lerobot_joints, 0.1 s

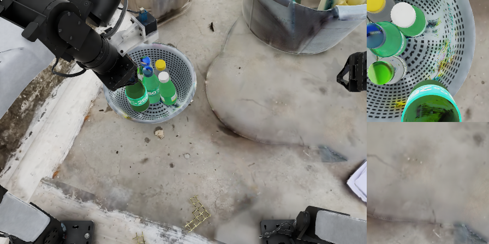R joints -13 78 97 -84 -6 -11, 275 -354 305, 44 0 -90, -1 -100 -1, 61. L joints -30 97 106 -79 8 18, 307 102 262, 23 -30 -93, -77 -64 2, 24. Camera -19 -6 742, 41 -1 -91, -1 -100 1
{"right_j1.pos": -12.9, "right_j2.pos": 77.6, "right_j3.pos": 97.0, "right_j4.pos": -84.3, "right_j5.pos": -5.7, "right_j6.pos": -11.0, "right_grip.pos": 65, "left_j1.pos": -30.2, "left_j2.pos": 97.0, "left_j3.pos": 106.2, "left_j4.pos": -78.6, "left_j5.pos": 8.3, "left_j6.pos": 18.2, "left_grip.pos": 25}

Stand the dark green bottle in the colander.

{"right_j1.pos": -12.9, "right_j2.pos": 77.6, "right_j3.pos": 97.0, "right_j4.pos": -84.3, "right_j5.pos": -5.7, "right_j6.pos": -11.0, "right_grip.pos": 64, "left_j1.pos": -31.8, "left_j2.pos": 101.3, "left_j3.pos": 108.2, "left_j4.pos": -76.0, "left_j5.pos": 9.2, "left_j6.pos": 20.8, "left_grip.pos": 20}
